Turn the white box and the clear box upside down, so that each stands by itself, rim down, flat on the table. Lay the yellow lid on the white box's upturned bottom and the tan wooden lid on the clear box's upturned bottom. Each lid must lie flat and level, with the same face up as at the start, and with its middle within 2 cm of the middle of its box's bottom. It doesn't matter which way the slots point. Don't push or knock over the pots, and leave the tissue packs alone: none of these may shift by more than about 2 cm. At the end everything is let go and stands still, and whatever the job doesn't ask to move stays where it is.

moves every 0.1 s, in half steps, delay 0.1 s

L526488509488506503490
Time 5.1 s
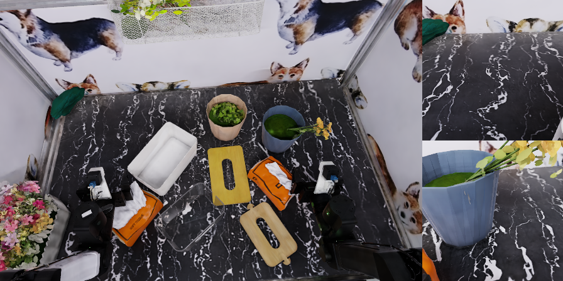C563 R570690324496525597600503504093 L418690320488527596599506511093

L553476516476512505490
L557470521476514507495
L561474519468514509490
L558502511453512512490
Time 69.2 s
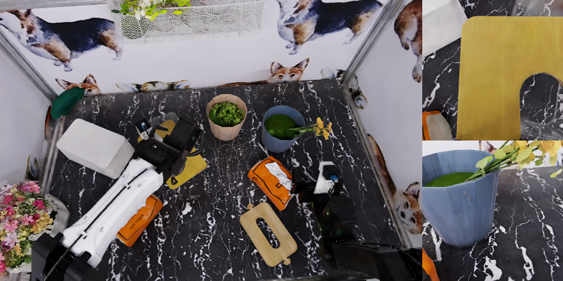C563 R570690324496526597600503504093 L457676326466583544581502558041

L424474501504474500490
L424476501504474500490
L424476501504474500490
L412478504504470500490
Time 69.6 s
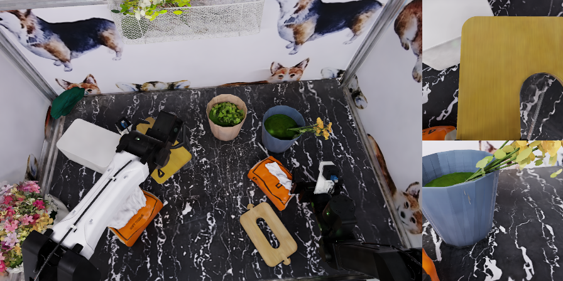C563 R570690324496526597600503504093 L446676328461583539572502569041

L426478503504474500490
L426482505504476500490
L428484509502478500490
L417488514502478500490
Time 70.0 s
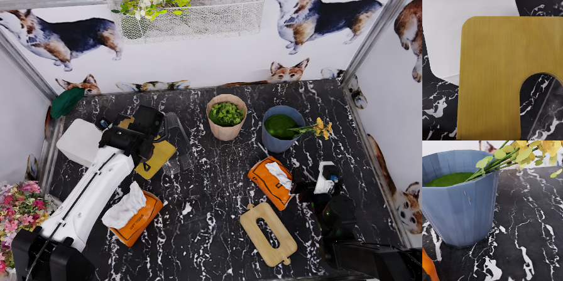C563 R570690324496526597600503504093 L433676330456583533562501579041

L433488513502482500490
L433496513502486502490
L435502517502490502490
L423506523502490500490
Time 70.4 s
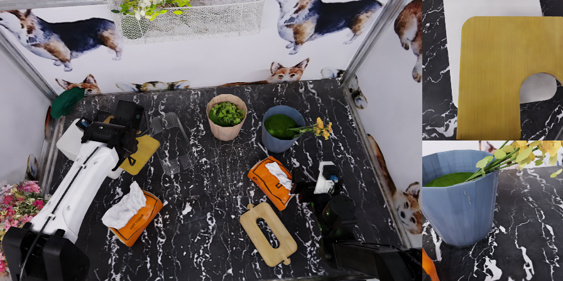C563 R570690324496526597600503504093 L422677331453583529554501584041

L435504519500492500490
L435508519500492500490
L439508521500496500490
L433506527502494498490
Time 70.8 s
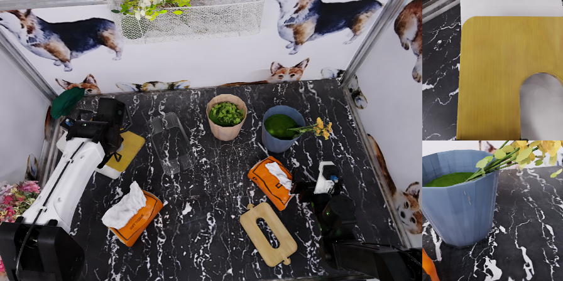C563 R570690324496526597600503504093 L410680334450583525548503588041

L443500523
L451496524504496498490
L463494522
L467494523506500496490
